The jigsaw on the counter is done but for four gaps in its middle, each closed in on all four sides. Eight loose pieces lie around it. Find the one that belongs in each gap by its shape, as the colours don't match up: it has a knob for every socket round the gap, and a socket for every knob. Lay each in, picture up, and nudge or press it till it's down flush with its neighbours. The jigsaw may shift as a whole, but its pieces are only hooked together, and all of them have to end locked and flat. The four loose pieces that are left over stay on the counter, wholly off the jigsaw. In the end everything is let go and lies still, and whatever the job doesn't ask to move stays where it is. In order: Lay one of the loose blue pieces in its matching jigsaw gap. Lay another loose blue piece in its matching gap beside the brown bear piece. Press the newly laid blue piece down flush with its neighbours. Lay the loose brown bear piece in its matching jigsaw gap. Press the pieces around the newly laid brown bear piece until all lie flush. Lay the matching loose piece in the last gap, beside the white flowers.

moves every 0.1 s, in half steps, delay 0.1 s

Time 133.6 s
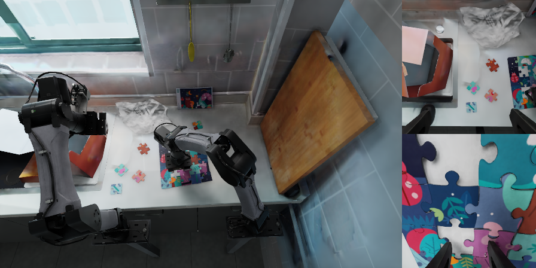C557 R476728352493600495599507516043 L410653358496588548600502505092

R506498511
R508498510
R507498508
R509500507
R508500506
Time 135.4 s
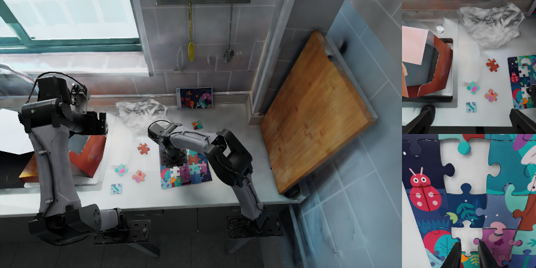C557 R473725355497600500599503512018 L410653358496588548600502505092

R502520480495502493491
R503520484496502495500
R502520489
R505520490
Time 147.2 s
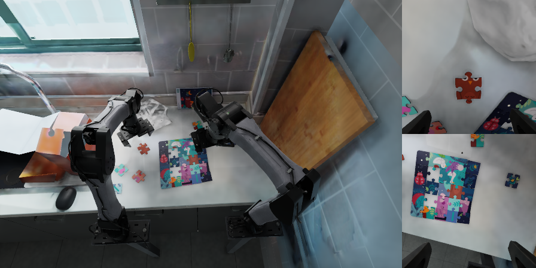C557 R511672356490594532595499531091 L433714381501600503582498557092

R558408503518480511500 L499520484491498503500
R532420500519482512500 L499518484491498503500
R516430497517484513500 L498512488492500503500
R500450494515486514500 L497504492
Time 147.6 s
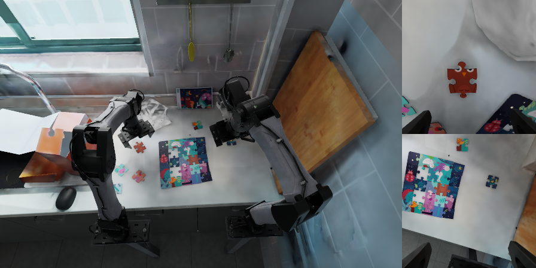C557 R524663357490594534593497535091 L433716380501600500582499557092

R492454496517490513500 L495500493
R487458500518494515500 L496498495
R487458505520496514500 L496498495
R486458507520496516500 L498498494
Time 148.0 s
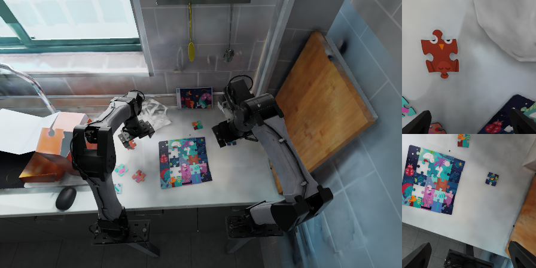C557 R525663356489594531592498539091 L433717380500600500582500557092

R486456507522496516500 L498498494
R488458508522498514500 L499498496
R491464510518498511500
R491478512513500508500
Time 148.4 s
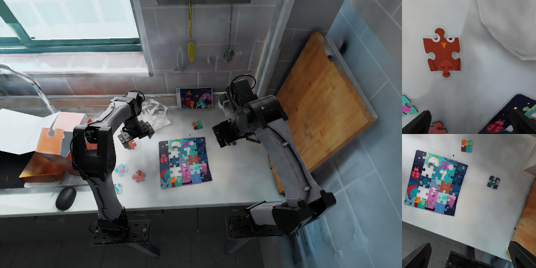C557 R524659355485592536592500540091 L433717379500600498582501557092

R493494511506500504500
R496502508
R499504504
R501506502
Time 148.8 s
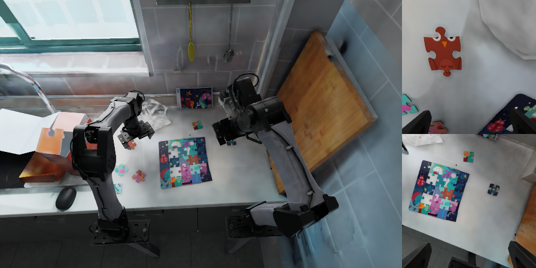C557 R523656356482590540592501540091 L433717379500600498582501557092

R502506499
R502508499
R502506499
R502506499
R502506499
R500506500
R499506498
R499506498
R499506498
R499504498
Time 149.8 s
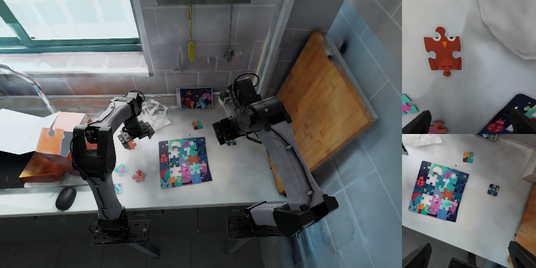C557 R523657356482590540592501540091 L433717379500600498582501557092

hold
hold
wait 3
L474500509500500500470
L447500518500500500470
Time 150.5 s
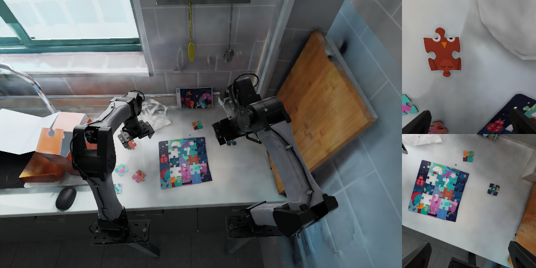C557 R523657357482590540592501540091 L433716379500600498582501557085

L424502526500500500483
L412506527
L434512517
L460516508
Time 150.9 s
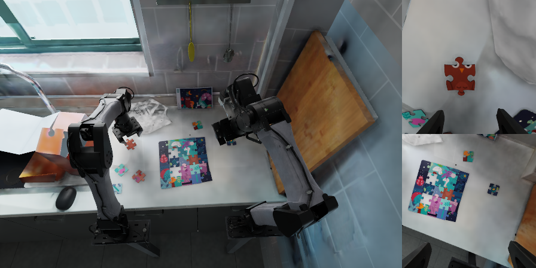C557 R523657357482590540592501540091 L422717384500600500581500559062

L483526500497506499500
L492532501
L494540502
L493550505
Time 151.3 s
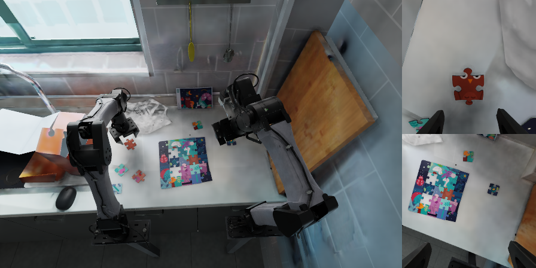C557 R523657357482590540592501540091 L419719384500600498583501556062

L494554502
L494554502
L494544502
L494536502
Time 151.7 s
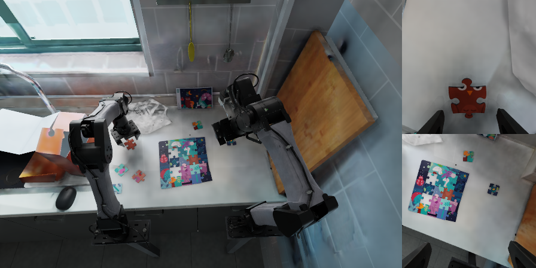C557 R523657357482590540592501540091 L419725385500600497583502556062

L494528502
L496526499
L495522498
L494520496
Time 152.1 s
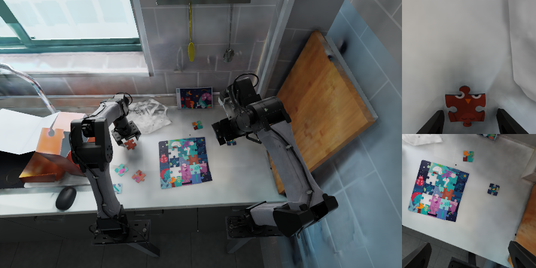C557 R523657357482590540592501540091 L419727386500600498583501556062

L495520493
L495520493
L496516495
L498508501
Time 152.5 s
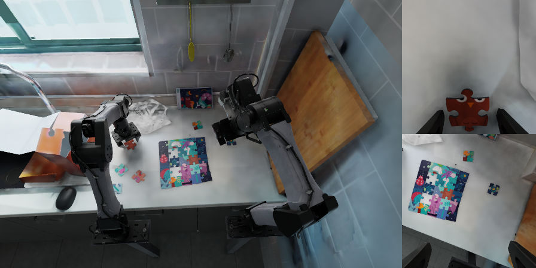C557 R523657356482590540592501540091 L419728385500600498583501556062

L498506501
L497506499
L497506499
L499506498
L497506499
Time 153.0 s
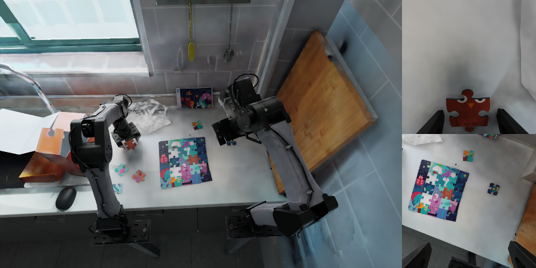C557 R523657356482590539592501540091 L418729385501600498583500556062

L497506499
L497506499
L497506499
L497506499
L497506499
L497506499501500502495
L497506499501500502495
L497506497499498503492
L497506497499498503492
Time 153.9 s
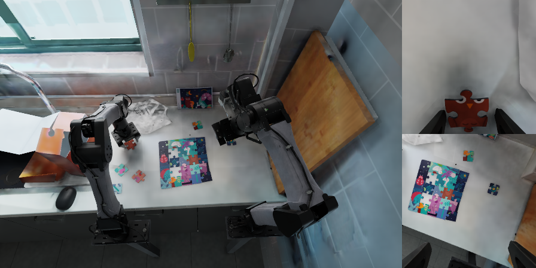C557 R523657356482590539592501540091 L419729385502600499583500556057

L497506497499500503492
L498506494499500503492
L498504494497500503492
L500504494496500501492
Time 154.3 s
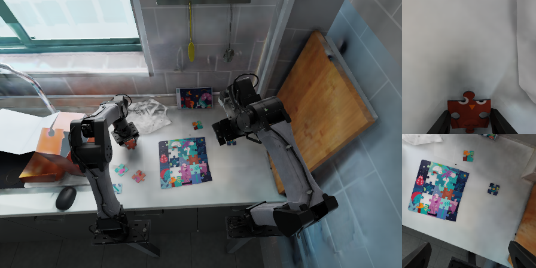C557 R523657356482590539592501540091 L418729385501600499583499556045

L500504494496500501492
L498504494496500501492
L498504494496500501495
L498504494496500501506
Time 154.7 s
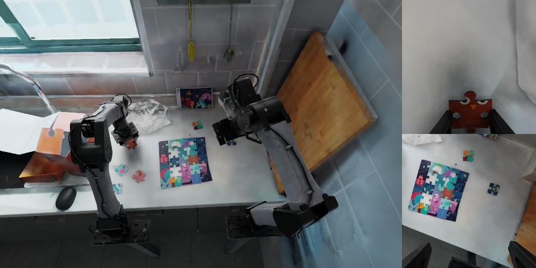C557 R523657356482590539592501540091 L418729386501600500583499556043

L499492496
L499478496
L506440492
L512404485496504501500
L548380462498514501500
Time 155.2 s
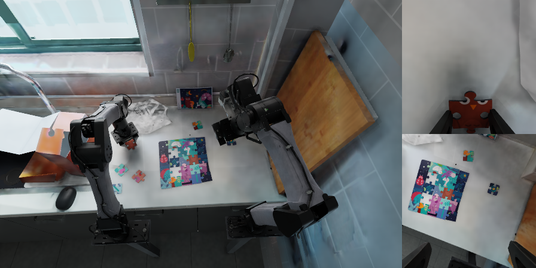C557 R523657356482590539592501540091 L418728384501600498583501556043

L584366443504526501500
L619384416506536500500
L637416395504542499500
L636450385499544498500
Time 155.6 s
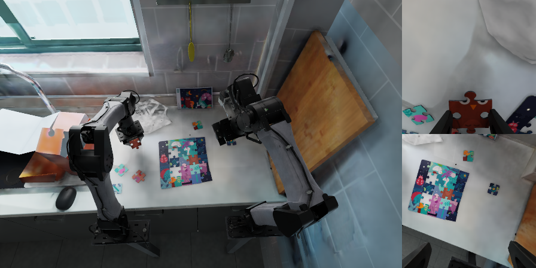C557 R523657356482590539592501540091 L430716377499600499589501545043

L629466389499542498500
L627464396501536497500
L627462403505532496500
L618470412507520495500
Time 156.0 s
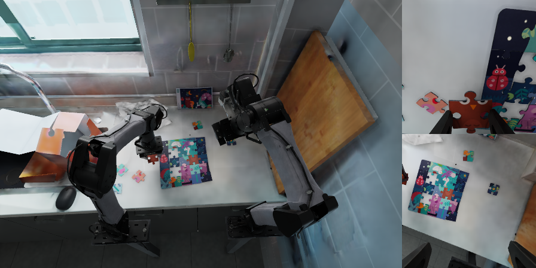C557 R523657356482590539592501540091 L452715359497600495598504519043

L607484418507510495500
L586494438508500493500
L573500455510494492500
L553496477511490490500
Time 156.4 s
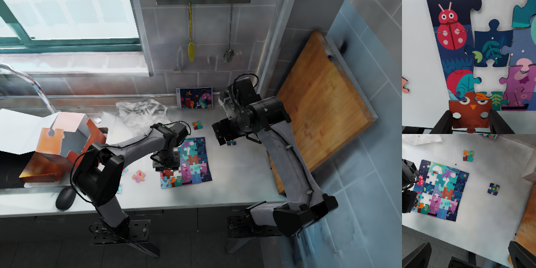C557 R523657356482590539592501540091 L467718345495600494600506507043

L541490490509490490500
L530482500509492490500
L524478502507494491500
L517478500506498492500
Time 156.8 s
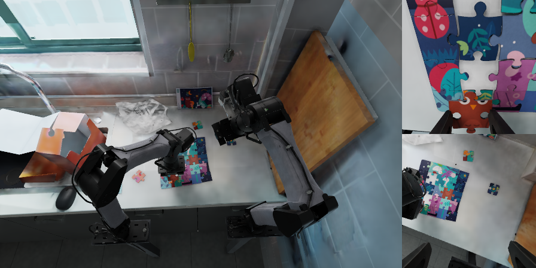C557 R523657356482590539592501540091 L471720343496600497599504511043

L515478499504498492500
L515476499504500494500
L515476499504500494500
L513476500504500494500
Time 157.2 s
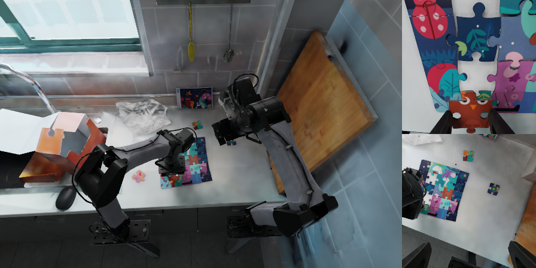C557 R523657356482590539592501540091 L472720343496600497599504512043

L511476502504500494500
L508478504502500495500
L507484502
L504490501
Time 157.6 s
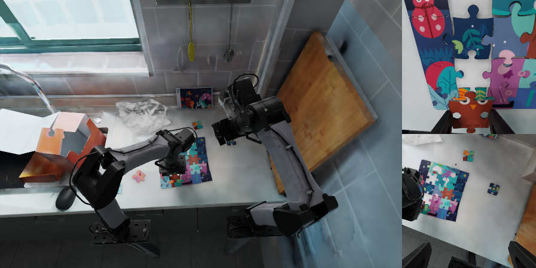C557 R523657356482590539592501540091 L473718343498600499599502512043

L501496496
L500498494
L501498496
hold
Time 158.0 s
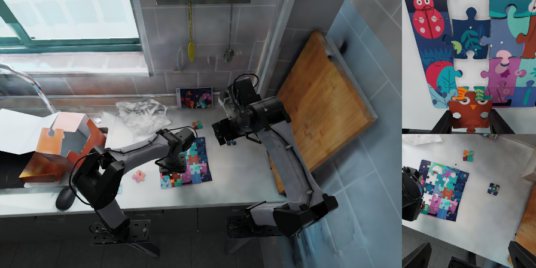C557 R523657356482590539592501540091 L473718343498600499599502512043

hold
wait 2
L501504508
L503506516
L505514526500498500500
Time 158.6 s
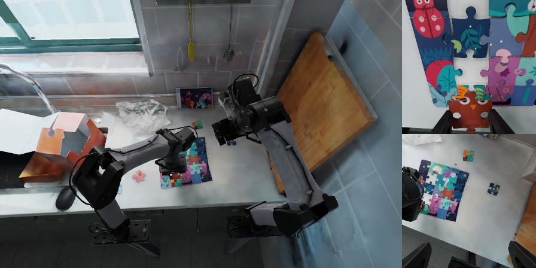C557 R523657356482590539592501540091 L473717343499600499599502512043

L505524532
L502538529
L498544526
L502540523
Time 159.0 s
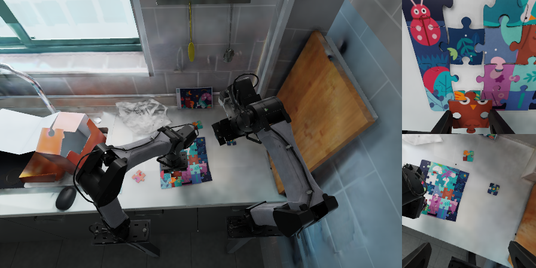C557 R523657356482590539592501540091 L474718346498600499599502513043

L503534522
L502530518
L500526517
L498526513
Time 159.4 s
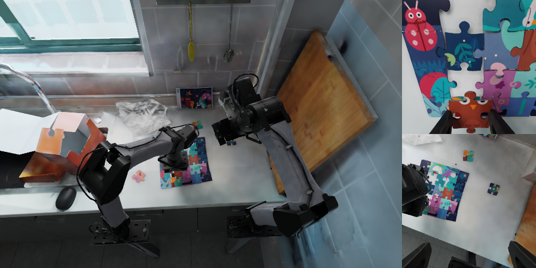C557 R523657356482590539592501540091 L475720347498600499599502513043

L498526513
L498526511
L497522510
L498514505
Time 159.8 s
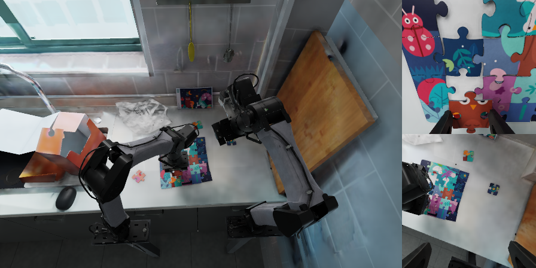C557 R523657356482590539592501540091 L475721348499600499599502513043

L497508499
L496506495
L494506494
L494504494
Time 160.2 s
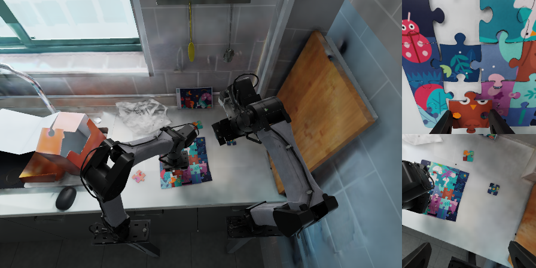C557 R523657356482590539592501540091 L475722349499600500599501512043

L497502497
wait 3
L494502500
L491504503
L489508504
L490510508
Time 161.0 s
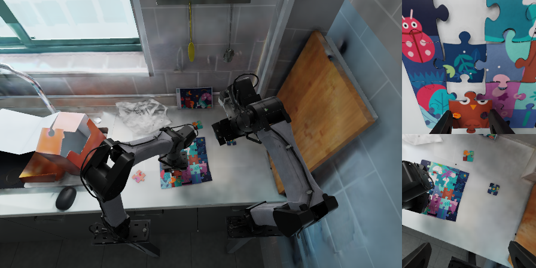C557 R523657356482590539592501540091 L474723349498600499599502513043

L492512507
L496512508
L498512507
L501512508
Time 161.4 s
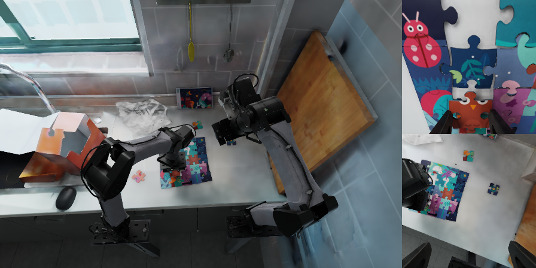C557 R523657356482590539592501540091 L472725349498600498599503513043

L503510508
L504510505
L504506505
L503504503
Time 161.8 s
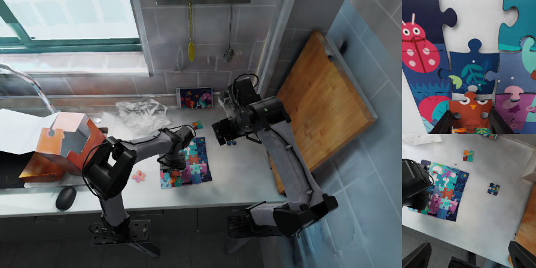C557 R523657356482590539592501540091 L472727350498600498599502513043

L504502505
L503502503
L503502503
hold
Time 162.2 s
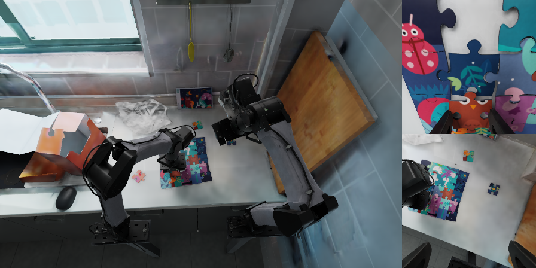C557 R523657356482590539592501540091 L472727350498600498599502513043

hold
hold
hold
hold
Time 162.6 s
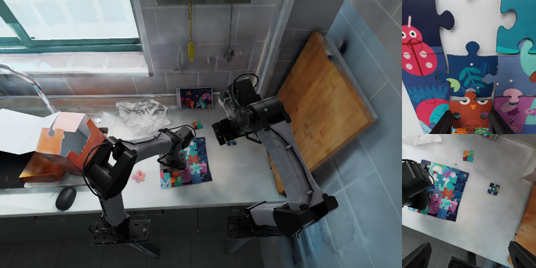C557 R523657356482590539592501540091 L472727350498600499599502513043

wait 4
L500500500500500500514
L500498500500500500511
L500494500500500500506
L500488500
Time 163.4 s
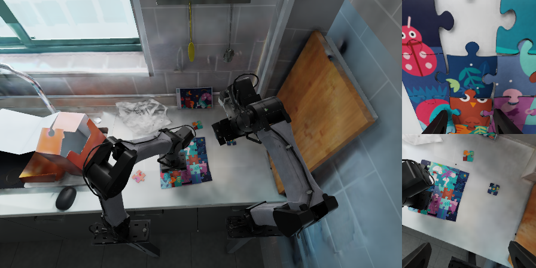C557 R523657356482590539592501540091 L472727350499600499599502513054

L500480500
L500472500
L500468500
L500464500
L503464503
L504464505
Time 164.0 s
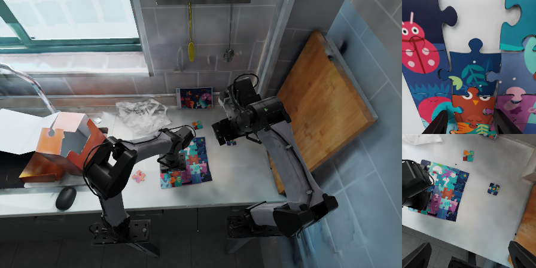C557 R523657356482590539592501540091 L472727349497600498599503512054

L504466505
L504468505
L505468507
L505468507
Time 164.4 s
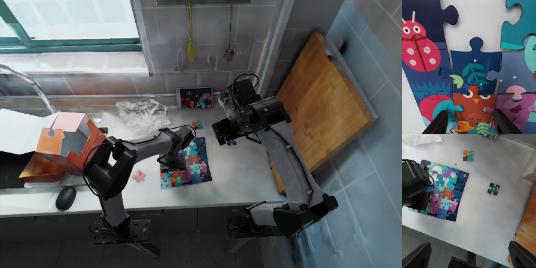C557 R523657356482590539592501540091 L472726349497600497599503512054

L505472507505498496500
L503478503
L500490500
hold
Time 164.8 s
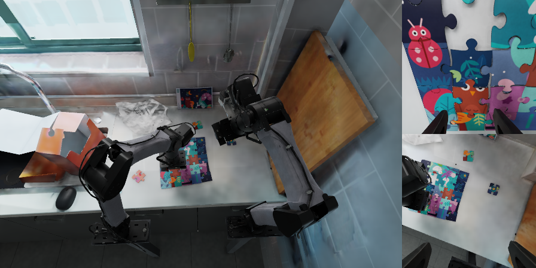C557 R523657356482590539592501540091 L472723350499600499599501512054

hold
hold
hold
L499502504500512500536
L499502509500524500536
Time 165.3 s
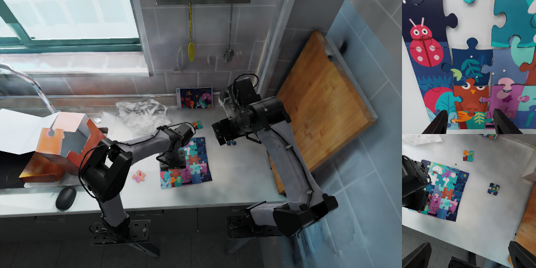C557 R523657356482590539592501540091 L472722350499600499599501512062

L499502515499542498519
L496502520499556498500
L496508520498564501500
L495514517498566501500
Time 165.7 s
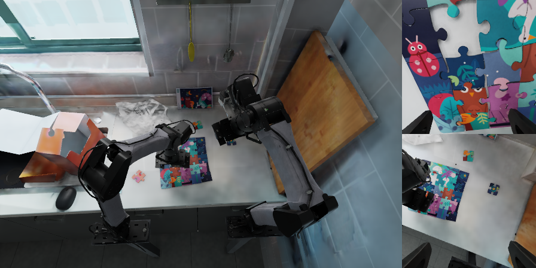C557 R523657356482590539592501540091 L472721353500600501600500495089

L497522510496554501500
L496530506494542502500
L499534504494528502500
L501538504496520501500
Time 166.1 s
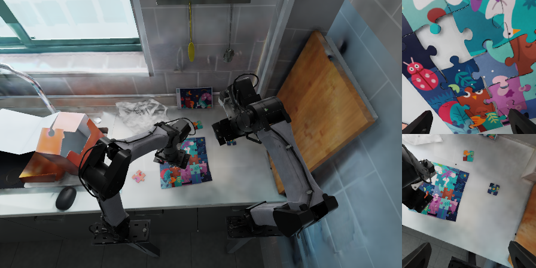C557 R523657356482590539592501540091 L471721354500600501596500472089

L504536505498512501500
L504538505497508499500
L504540505
L503540503
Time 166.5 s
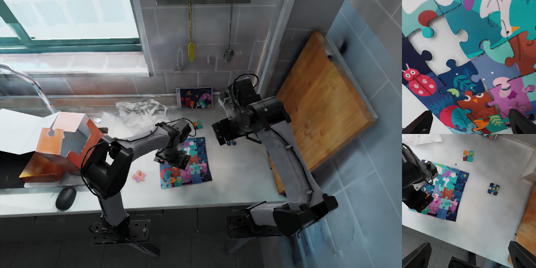C557 R523657356482590539592501540091 L471723355500600500594500467089

L503538501
L500538500
L499536498
L499536496
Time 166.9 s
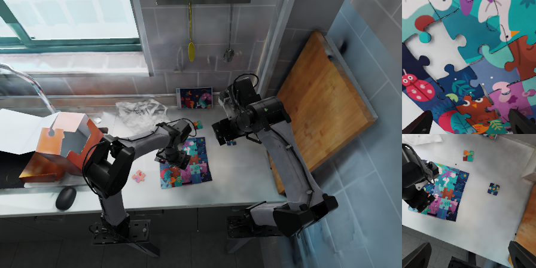C557 R523657356482590539592501540091 L472724355500600501594500466089

L498536494
L496536495
L496530495
L500514500
